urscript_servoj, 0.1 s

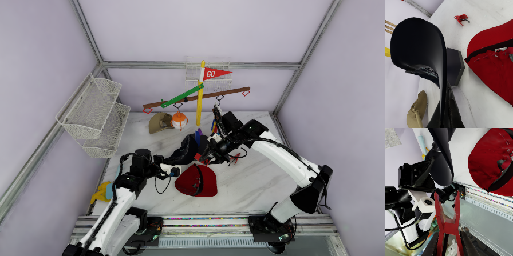R joints 41 91 94 -68 -43 58, 194 14 277, -21 72 -66, -21 -70 -68, 26. L joints -12 46 30 -18 34 77, 238 151 181, 54 -70 -47, -68 -3 -73, 7. Camera -130 74 885, 64 -2 -77, -1 -100 1
servoj([0.7079, 1.5911, 1.6465, -1.1802, -0.7455, 1.0086]) # right
rq_move(184) # right
servoj([-0.2117, 0.8081, 0.5303, -0.3186, 0.5960, 1.3497]) # left
rq_move(237) # left

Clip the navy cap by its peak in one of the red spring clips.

servoj([0.7122, 1.5879, 1.6017, -1.1268, -0.7358, 1.0191]) # right
rq_move(213) # right
rq_move(255) # left
